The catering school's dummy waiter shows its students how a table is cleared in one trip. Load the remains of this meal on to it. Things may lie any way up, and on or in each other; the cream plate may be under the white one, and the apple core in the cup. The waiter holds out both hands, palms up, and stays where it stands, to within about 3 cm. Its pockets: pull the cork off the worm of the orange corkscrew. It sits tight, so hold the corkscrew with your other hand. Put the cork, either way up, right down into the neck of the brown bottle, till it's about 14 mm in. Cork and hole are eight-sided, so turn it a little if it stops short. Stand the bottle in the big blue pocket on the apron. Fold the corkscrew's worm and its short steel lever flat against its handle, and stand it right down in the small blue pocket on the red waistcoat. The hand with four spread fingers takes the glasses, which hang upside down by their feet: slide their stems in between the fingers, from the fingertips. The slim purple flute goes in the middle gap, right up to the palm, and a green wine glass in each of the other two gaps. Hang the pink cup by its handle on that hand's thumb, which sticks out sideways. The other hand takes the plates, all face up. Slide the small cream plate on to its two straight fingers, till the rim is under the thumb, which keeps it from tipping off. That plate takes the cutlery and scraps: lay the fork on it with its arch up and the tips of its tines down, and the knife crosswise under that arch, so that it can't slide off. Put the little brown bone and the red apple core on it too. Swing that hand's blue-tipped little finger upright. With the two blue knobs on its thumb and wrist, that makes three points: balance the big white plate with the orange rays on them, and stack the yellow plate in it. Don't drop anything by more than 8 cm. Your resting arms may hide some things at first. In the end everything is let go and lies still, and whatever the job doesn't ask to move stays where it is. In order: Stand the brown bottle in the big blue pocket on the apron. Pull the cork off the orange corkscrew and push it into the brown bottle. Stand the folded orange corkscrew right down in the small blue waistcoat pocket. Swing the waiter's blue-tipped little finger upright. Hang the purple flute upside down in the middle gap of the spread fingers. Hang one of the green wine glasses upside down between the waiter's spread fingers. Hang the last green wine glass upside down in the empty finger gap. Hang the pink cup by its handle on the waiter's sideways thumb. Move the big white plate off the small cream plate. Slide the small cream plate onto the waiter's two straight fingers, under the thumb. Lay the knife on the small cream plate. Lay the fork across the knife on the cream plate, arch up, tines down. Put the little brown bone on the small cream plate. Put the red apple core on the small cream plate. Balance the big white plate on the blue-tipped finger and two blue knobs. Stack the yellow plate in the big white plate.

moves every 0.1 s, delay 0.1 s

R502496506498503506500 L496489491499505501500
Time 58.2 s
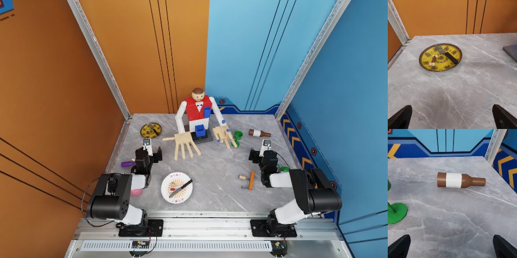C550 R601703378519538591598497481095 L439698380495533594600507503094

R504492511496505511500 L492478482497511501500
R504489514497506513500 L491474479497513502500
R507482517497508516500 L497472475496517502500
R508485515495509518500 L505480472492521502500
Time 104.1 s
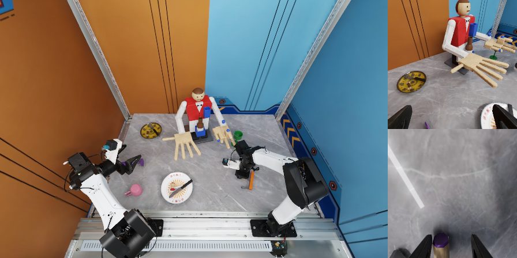C550 R567721348495600506537496593046 L434653346556523580582500442094

R501505491496500499500
R502505491495500499500
R502505491495500499500
R502505491496500499500
R502503492496500499500
R501503492496500499500
R501503493496500500500
R501503493496500500500
R501502493496500500500
R501502493496500499500
R501502493496500499500
R501502493496500500500
R501502493497500500500
R501502493497500500500
R501502493497500500500
R501502493497500500500
R501502493497500500500
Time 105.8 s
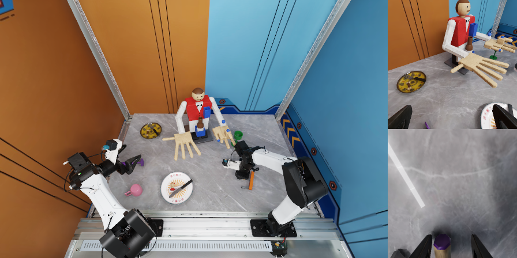C550 R568721348496600505537497593046 L434653346556523580582500442094

R501502494497500500500
R500501495
R500501496
R500501497
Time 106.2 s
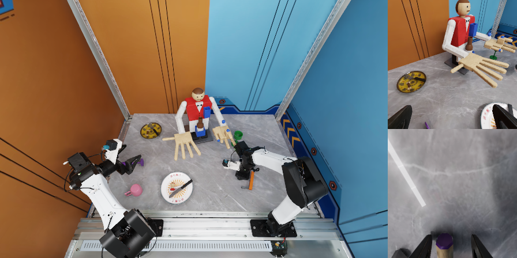C550 R568722347496600504537498593046 L434653346556523580582500442094

R499500498
R499501497
R499501497
R499501498
R499501498
R499500498
R499500498
R499500498
R499500498
R499501498
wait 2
R500500499499500500460
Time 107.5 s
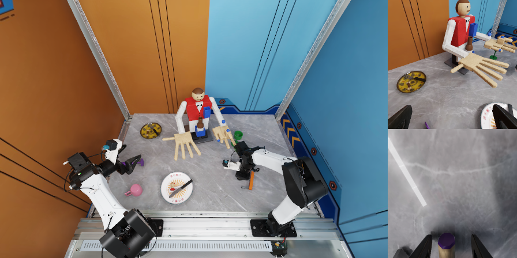C550 R568722346496600503537499593046 L434653346556523580582500442094

R500500499499500500460
R500500500499500500475
R500500500500500500484
R500500500500500500484
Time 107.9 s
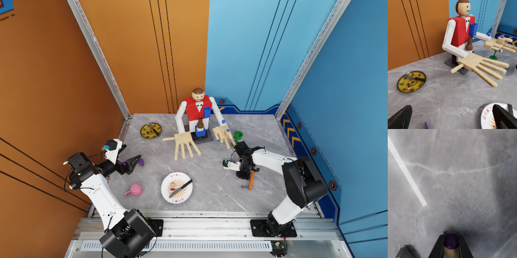C550 R568722346496600503537499593017 L434653346556523580582500442094

R500500500500500500484
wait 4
R500492500 L513494503500501502500
R500483500 L526488507501502505500
R500476500 L534485509501503507500
R499465502 L533484511501500505460
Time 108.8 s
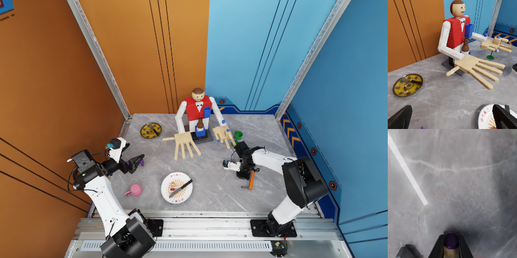C550 R568721345497600501537501593017 L440651346559524577579503439094

R498456505 L529486515500497502460
R498454505503500501490 L526488516499496500471
R498455503502501501490 L526486516500495500491
R499457500501502501490 L526484517502494499495
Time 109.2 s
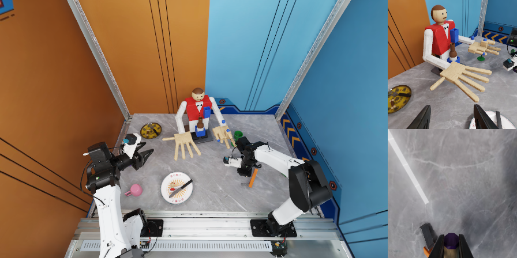C550 R568711346496600501537500593017 L455647348564526572574506433049

R500459498 L525484517503494499500
R497462499502507504490 L526482517504493498500
R494465500502511507490 L526481518505493497500
R493469501502514508490 L526480518505493497500
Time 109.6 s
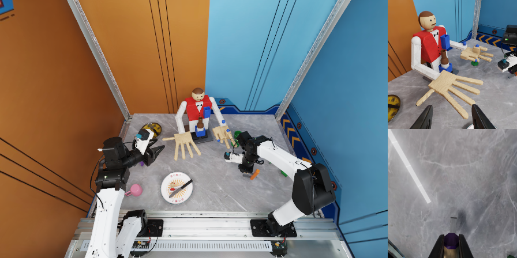C550 R567702346495600501540502592017 L467643349567525570571506430047

R490469503503515509490 L526478519506493495500
R488469505503517510490 L527475520507492493500
R488469505504517510490 L526472519509493492500
R487468507504517511490 L527471522509493490500
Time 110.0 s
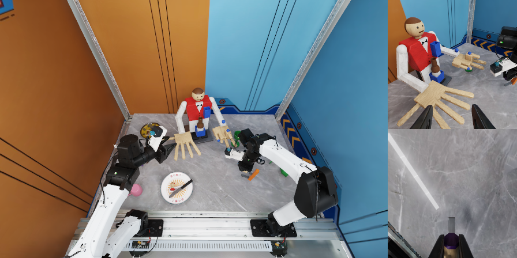C550 R564697345488599501552506585017 L480642351570523568569503428047

R487468507504517512490 L528470523510493488500
R487469508504517512490 L529472523509494487500
R484467509504519513490 L516475518509494489500
R482464510504521514490 L503477514508493491500
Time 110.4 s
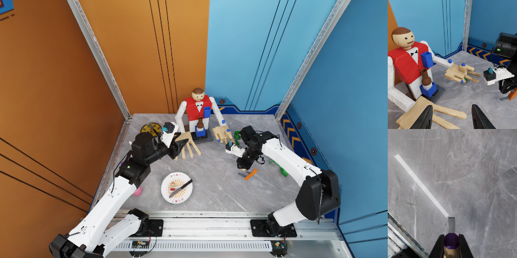C550 R561692346480598503564511576017 L492639355572517567568500427047

R479462512504523516490 L496479509507493494500
R477460513505524517490 L496485507506494496500
R475460515504524518490 L496488505505496497500
R474459516504524518490 L497489504504496497500
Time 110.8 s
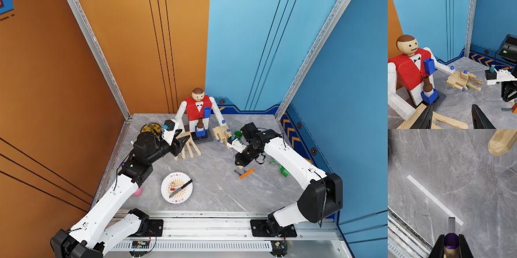C550 R557685347471595507577519560017 L493636357571512570570499429047

R471459519505524519490 L497490504504497497500
R471458520505524520490 L497490504504497497500
R470456522505523520490 L497490504504497498500
R470454524505523521490 L497491504504497498500
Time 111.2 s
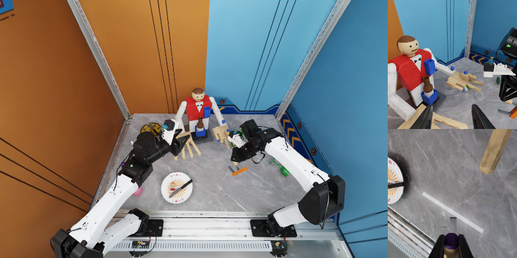C550 R551680350461591513586531540017 L493636357570512570571499429047

R469453526505523521490 L497491504504497498500
R469454526505523522490 L497491504504496498500
R469453527504523522490 L497491504504496498500
R468453529504523522490 L497491504504497498500
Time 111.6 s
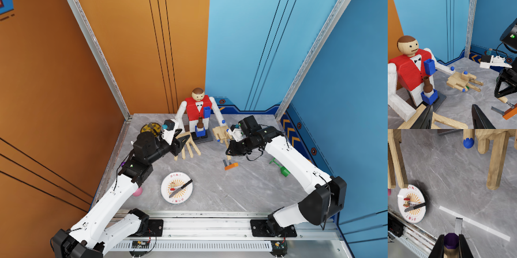C550 R544673354453585521588544520017 L493636357570512570571499429047

R467451531504522523490 L498491504504497498500
R467452532504522523490 L498491503504497498500
R467454533503522523490 L497491504504497498500
R467454533502522523490 L498491503504497498500
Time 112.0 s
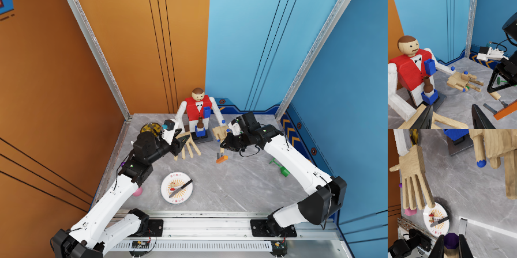C550 R536665359445578530582558500017 L493636357570512570571499429047

R467453534503522523490 L498491503504497498500
R468451535503522524490 L498491503504497498500
R468451536504522524490 L498491503504497498500
R468450536504522524490 L498491503504497498500
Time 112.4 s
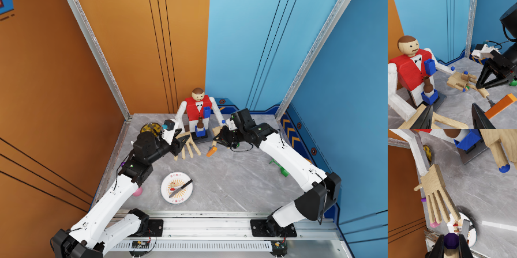C550 R527659365440571537569569480017 L493636357570511570571499430046

R476456530506517519490 L498492503504498498500
R478457528506516518490 L498494502503498498500
R481457527506516517490 L499497501
R479457528507515517490
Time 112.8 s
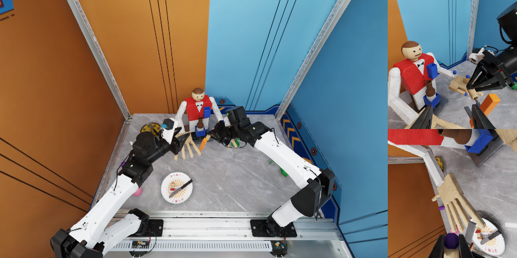C550 R520655370438565543556576466017 L493634358569508572572500431046

R483459524508512514490
R486461522508511513490
R487462520509510512490
R487462520509509512490
